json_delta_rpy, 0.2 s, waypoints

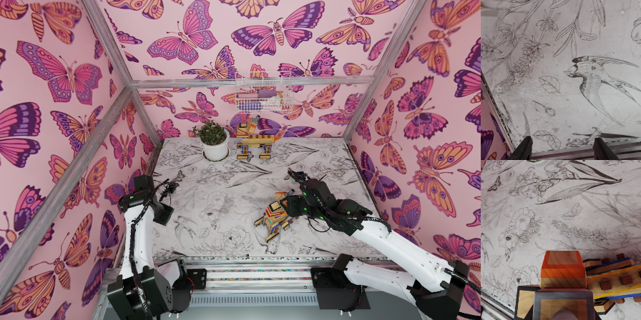R 220 -103 219, 53 46 -71, 28 -89 -36, 31. L 205 377 146, 24 9 -97, -33 -93 -17, 49. Camera -121 59 908, 62 1 -79, -1 -100 -2

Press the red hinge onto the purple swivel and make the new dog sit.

{"right": {"position": {"x": 6.0, "y": -3.4, "z": 20.1}, "rotation": {"roll": 6.4, "pitch": -2.7, "yaw": 1.9}, "grip": 0.00}, "left": {"position": {"x": -0.1, "y": 0.1, "z": -0.2}, "rotation": {"roll": 0.0, "pitch": 0.0, "yaw": 0.1}, "grip": 0.54}}
